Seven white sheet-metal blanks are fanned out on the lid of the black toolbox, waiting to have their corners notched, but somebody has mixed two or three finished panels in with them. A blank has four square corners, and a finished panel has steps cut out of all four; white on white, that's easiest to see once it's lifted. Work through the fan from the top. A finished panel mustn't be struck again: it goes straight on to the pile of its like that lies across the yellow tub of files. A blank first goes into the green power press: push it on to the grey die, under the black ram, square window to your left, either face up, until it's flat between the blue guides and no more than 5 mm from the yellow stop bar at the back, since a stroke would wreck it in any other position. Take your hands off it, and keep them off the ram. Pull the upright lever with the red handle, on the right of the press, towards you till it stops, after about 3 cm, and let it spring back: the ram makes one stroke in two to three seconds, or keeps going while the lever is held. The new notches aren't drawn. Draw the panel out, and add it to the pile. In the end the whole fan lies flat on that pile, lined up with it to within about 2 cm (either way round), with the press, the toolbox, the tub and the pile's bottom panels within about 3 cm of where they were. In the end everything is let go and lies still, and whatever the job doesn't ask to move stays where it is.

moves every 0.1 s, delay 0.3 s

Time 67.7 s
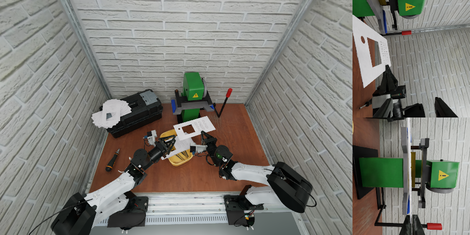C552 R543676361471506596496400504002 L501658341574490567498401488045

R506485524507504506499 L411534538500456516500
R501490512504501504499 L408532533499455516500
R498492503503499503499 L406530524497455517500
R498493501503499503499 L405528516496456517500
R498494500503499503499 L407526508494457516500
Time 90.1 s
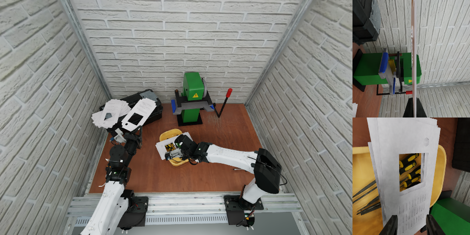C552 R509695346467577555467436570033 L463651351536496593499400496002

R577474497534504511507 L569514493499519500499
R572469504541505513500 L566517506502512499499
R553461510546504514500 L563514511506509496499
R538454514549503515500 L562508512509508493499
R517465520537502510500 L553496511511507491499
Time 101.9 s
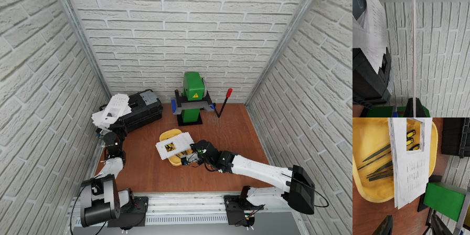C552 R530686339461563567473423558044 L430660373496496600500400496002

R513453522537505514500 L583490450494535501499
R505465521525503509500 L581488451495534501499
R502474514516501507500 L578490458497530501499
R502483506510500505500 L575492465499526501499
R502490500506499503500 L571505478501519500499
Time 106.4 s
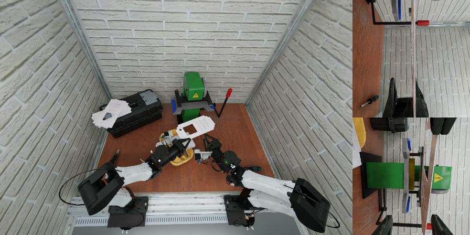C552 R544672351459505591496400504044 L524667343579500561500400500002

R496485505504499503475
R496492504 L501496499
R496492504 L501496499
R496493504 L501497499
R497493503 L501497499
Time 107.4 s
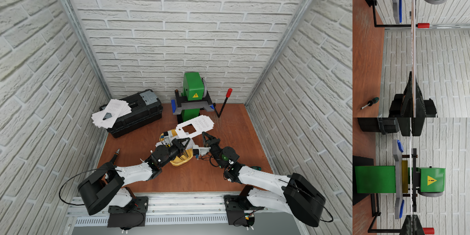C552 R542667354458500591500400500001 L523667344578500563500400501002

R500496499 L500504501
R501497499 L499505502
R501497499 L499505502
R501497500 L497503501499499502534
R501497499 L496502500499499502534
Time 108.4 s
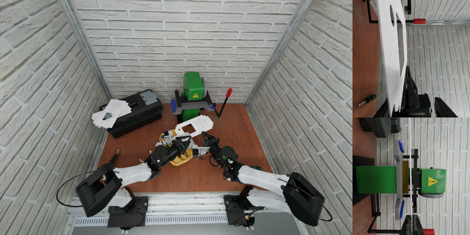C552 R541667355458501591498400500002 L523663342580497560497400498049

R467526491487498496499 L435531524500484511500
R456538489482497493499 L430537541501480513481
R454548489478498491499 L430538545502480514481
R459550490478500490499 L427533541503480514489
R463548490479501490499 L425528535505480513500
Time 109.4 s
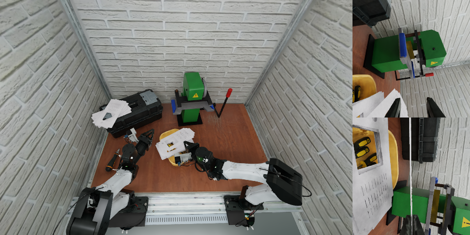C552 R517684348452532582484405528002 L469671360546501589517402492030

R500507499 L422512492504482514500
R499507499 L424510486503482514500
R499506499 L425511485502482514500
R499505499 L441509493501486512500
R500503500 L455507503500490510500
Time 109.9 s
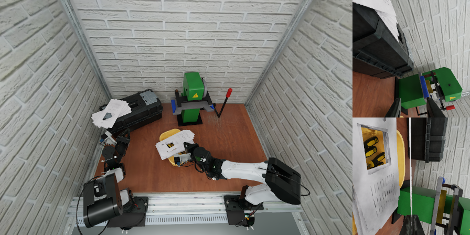C552 R517687348454536581483407532002 L433676362516501599534406495030

L475500510501495507500
L487496512502497506500
L493498506501498503500
L494501502500497502500
L494502501
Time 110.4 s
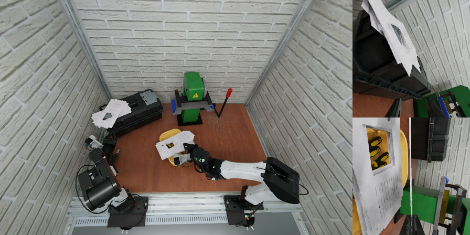C552 R517688348455537581483407533002 L413679362500501600545411501030

L494502501
L494502501
L494503501
L494503501
L495502500
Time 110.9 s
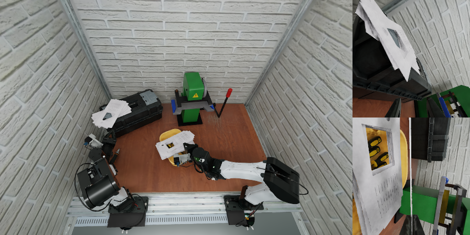C552 R517688348455537581483407533002 L413678363500500600547412500030

L497500500
L498499500
hold
hold
hold
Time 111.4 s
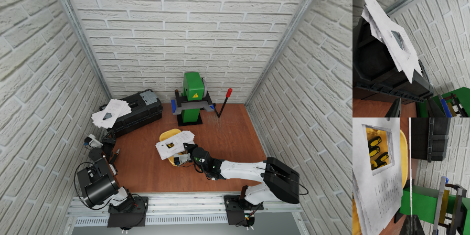C552 R517688348455537581483407533002 L411679363498501600547412502030

hold
R502505499 L500500503500501493500
R503510498500501499499 L500500507500502486500
R504516497 L500500518500502471500
R506521496501502499499 L501503526500503458500
R507521495 L502505530499503458500
R506518495 L500506530498502463500
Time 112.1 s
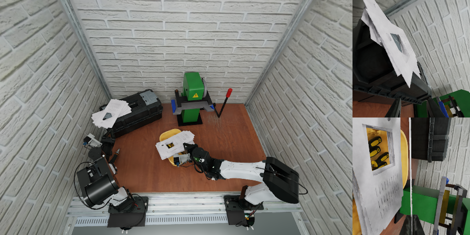C552 R517689348455537581483407533002 L411678364498500600542409501030

R503506498 L500504524499500475500
R500499500 L500504519499500485500
R501500499500501500533 L500506510498500491500
R501503498500500500533 L499504505499500494500
R502509496496500497522 L500504502499500496500
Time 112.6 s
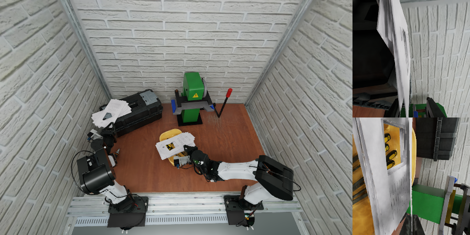C552 R518694347457538582482407533002 L411677376501499600506400499030

R503516495493499495500 L501505502499500496500
R505526493485499491500 L501505502499500497500
R507534490479498487500 L501505501499500497500
R508535489472498484500 L502504501499500497500
R511535487468499482500 L502503501499501497500
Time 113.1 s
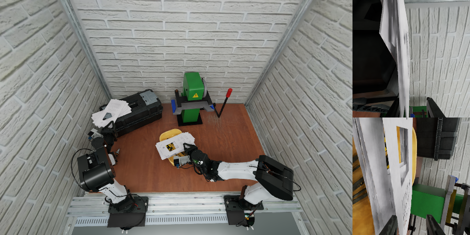C552 R518695347458540581481408535033 L410677377501499600502400499030

R513530489468499482500 L502503501499501498470
R514528487470499482500 L501503501499500498470
R514526487472499484500 L501503500499500499489
R514525486474499485500
R514524487477499486500 L501498500
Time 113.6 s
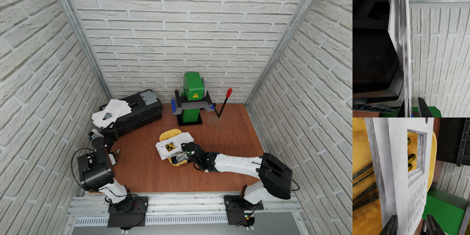C552 R516697348463563568471422556033 L411678378500500600500400500006

R514522488480500487500 L501495500
R514512486486500491500 L502485498
R514502484491500494500 L504474496500501500499
R528487480499500499500 L519465486500506500499
R540472477507501504500 L533458479501511501499
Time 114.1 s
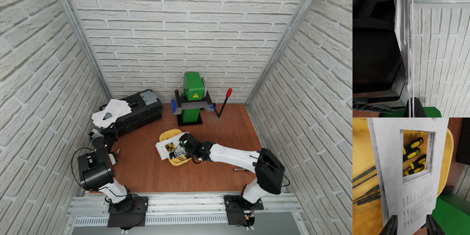C552 R515698349470578555464437569033 L411678378500500600500400500002

R560459480522502511512 L555459469502519502499
R569456486533503515512 L572468460500525501499
R567454495545504519507 L583481455497528500499
R558448502553504522500 L585486454496530500499
R537447512552504521500 L584487453495529500499
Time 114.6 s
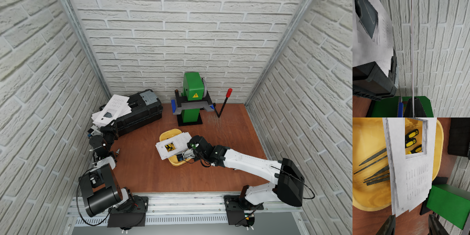C552 R527688342464569563471428563041 L420663372510498600501400498002

R522446518548503519500 L581489453495529500499
R505453521535502513500 L580490453494528499499
R499467517523500508500 L577489455494527500499
R496478508514498505500 L574494463495523500499
R499485501509498503500 L570496472498518500499
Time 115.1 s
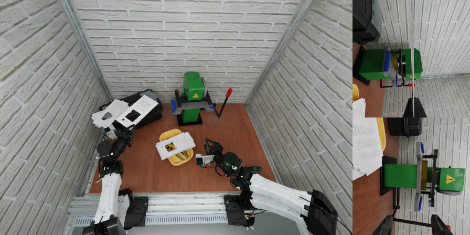C552 R546674345458515589495401515044 L455652354546496589500400496002

R500493498504498501500 L565508486500511500499
R500501498 L560517499501505500499
R500504498 L557523509503500500499
R500504498 L555523512506498499499
R501505498 L553512511510498496499
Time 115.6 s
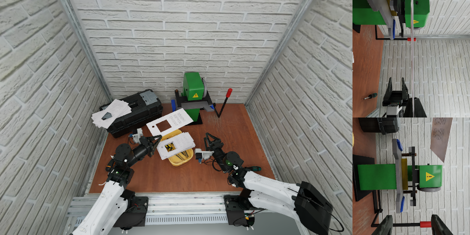C552 R545666349459499591502400500044 L490653338577502564500400504002

R502505498 L551501510513499493499
R502505498 L536484509515498490499
R501504498 L524473508515498489499
R501504499 L510460508515497488499
R500504500 L504457507514497489499
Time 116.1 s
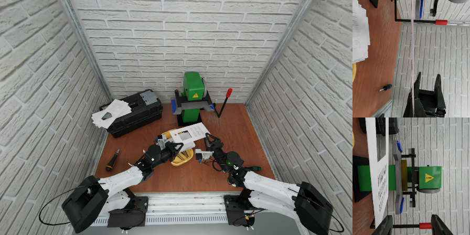C552 R545666348457499590502400499044 L516675339581516556510401514002

R500504500 L500464505512498491499
R500503500 L499472504509498493499
R500502500 L499476503508499495499
L499478502508499495499
R500502500 L499480502507499496499
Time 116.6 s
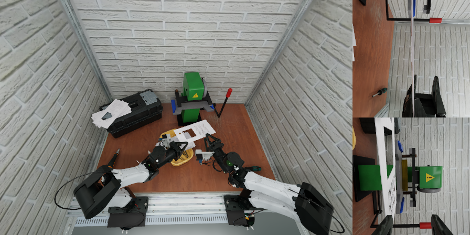C552 R545667348457499590501400499044 L521673341581508558504400507002

L499484501506499497499
L499490501503499498499
L499494500
L499497499
hold
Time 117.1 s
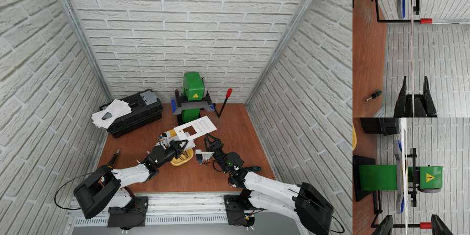C552 R545667348457499590501400500044 L521668342581501559501400502002

hold
L501503500
L501504500
L501503500
L501503500
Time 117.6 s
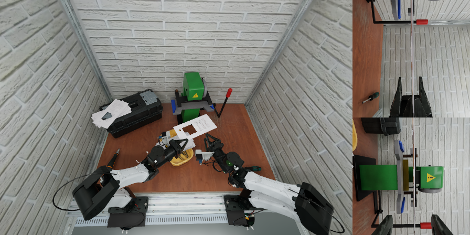C552 R545667348457500590501400500045 L520666342581499559499400500002

L501503500
L501504500
L501504500
L500504500
L500504500
L500503500
L500502500
L500502500
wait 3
R498500504
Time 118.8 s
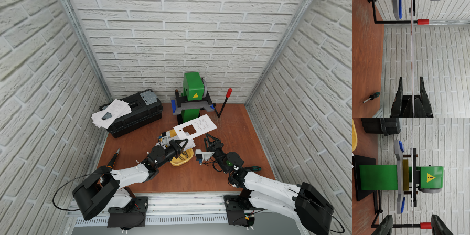C552 R545667348457500590500400500045 L521667342581500559500400501002

R497499508
R493498516
R490493523
R488485522503499503500
R489480517505499504500
R493479510505499505460 L503500497
R495479507506499505460 L504500495500504500499
R496483505504499503475 L504497494501504499499
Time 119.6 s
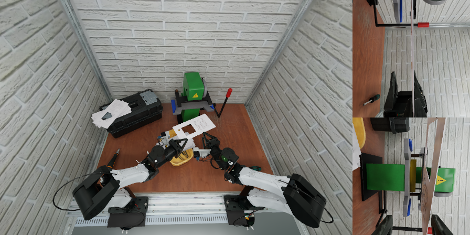C552 R543672354458506591496400505045 L520667343579500562500400501002

R496490504 L504493493502504498499
R497491504 L504493493502504498515
R497491504 L504493494502504498515
R497492503 L502495496502503499511
R498496502 L496501504
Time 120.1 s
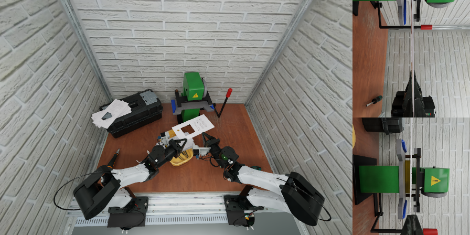C552 R542669355458502591499400501000 L520669343578502562501400502003

L494505507498495502500
L494507508498495502500
L493506507498495503534
L493505505498496503535
L488501498498497502518
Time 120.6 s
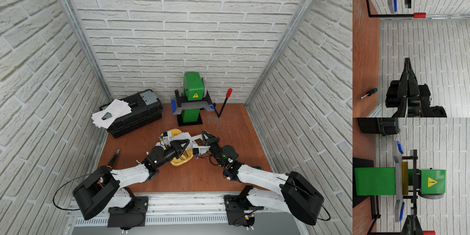C552 R541667356457500590500400500000 L522665340583497555498400499015

L482498493498497502500
R503504502500505501500 L468503490498496503500
R505508504500510501500 L457513490497495505500
R511515514500521501500 L445529508498491509500
R516519523501531502500 L441537525499489512500
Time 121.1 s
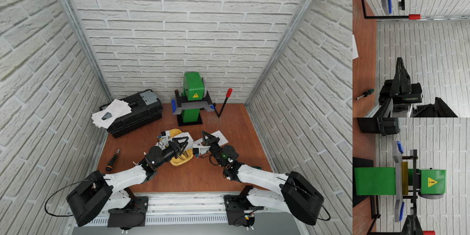C552 R541667356457500590500400500000 L519660338582494557495400496049

R515512535503528503500 L438544541501487515476
R514501542505523505500 L439544545502488515476
R511488540507514507500 L437538538504489514488
R508486536507508506500 L434528530507491513500
R505490521505503504500 L429519519509491512500
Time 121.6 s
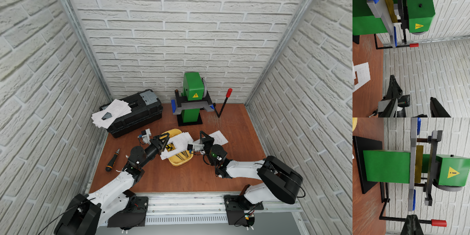C552 R542678365479506597495400505000 L492663348569496573503400492032

R501495510503500503500 L427515515510492513500
R498497502 L427517509508492513500
R497497500 L428517505507493513500
R498498500 L429513496507493513500
L430507489508493514500
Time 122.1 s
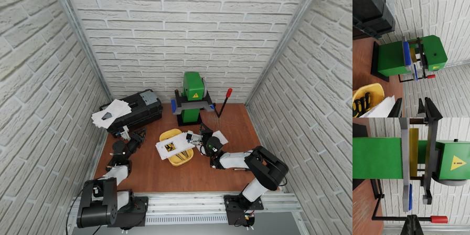C552 R545676376489501599499400501000 L458673363549501587519402491026

L430504483508493515500
L431505480506493515500
L442506487504494513500
L453506494503496511500
L474506504502500508500
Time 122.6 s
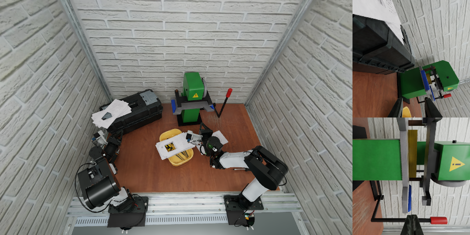C552 R545675376488500599500400500000 L424678361530501595534407490026

L488506510501501505500
L497506507
R500502499 L500507504
R500502499 L500508502
R500502499 L500508501
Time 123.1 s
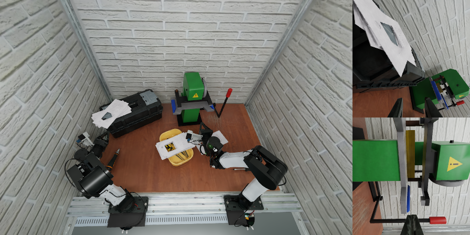C552 R544675376488499599501400499000 L407678361524500597545412489026

R500502499 L501508501
R501502499 L501508501
R501502499 L501507501
R501502499 L500506501
R501502499 L500503500
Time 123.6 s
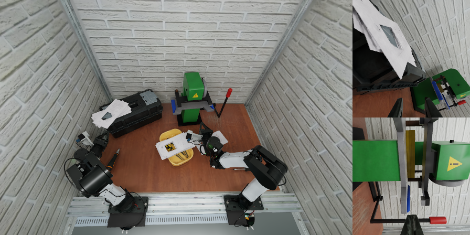C552 R544675376488499599501400499000 L407678361524500597546412488026

R501502499
hold
hold
hold
hold
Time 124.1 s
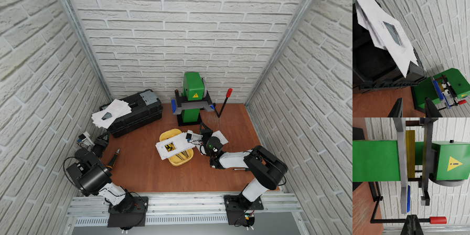C552 R544675376488499599501400499000 L407679362524500597546412489026

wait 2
R508498499500501500540 L509500498499501502500
R517498499500501500540 L517499497498503505500
R540494497500502500532 L538496493496506513500
R558487495502502501508 L554492490494509520500
R570481493503502501500 L566494488493512525500
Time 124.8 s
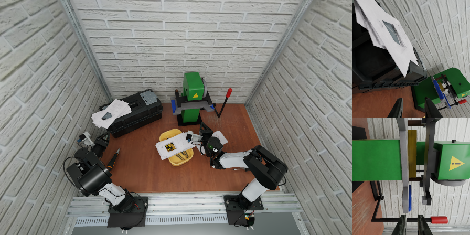C552 R545676376488500599500400500026 L408679362525501597547412489026

R570482492502500501500 L569502486491513526500
R567488491500498500500 L569515486488513524517
R564492491498497499500 L568519486487514524517
R561496491497496498500 L568517488487515528509
R559498492496495498500 L568514490489515531500
